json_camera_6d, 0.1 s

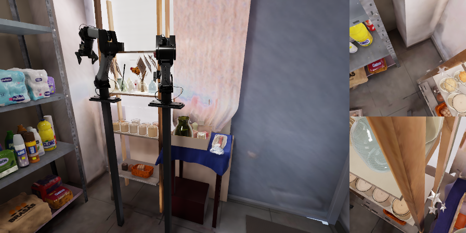R -96 -252 1258, -23 37 90, 97 7 22, 89. L -658 -399 1279, -44 63 64, 69 -22 69, 92. Camera 260, 0 -95 -31
{"right": {"position": [-0.096, -0.252, 1.258], "rotation": [-0.021, -0.926, 0.377, 0.974, 0.066, 0.217], "gripper": 0.089}, "left": {"position": [-0.658, -0.399, 1.279], "rotation": [-0.576, -0.745, 0.337, 0.692, -0.224, 0.686], "gripper": 0.092}}

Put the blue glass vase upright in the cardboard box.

{"right": {"position": [-0.108, -0.272, 1.252], "rotation": [0.124, -0.914, 0.387, 0.992, 0.118, -0.040], "gripper": 0.090}, "left": {"position": [-0.658, -0.399, 1.279], "rotation": [-0.576, -0.744, 0.338, 0.692, -0.224, 0.686], "gripper": 0.092}}
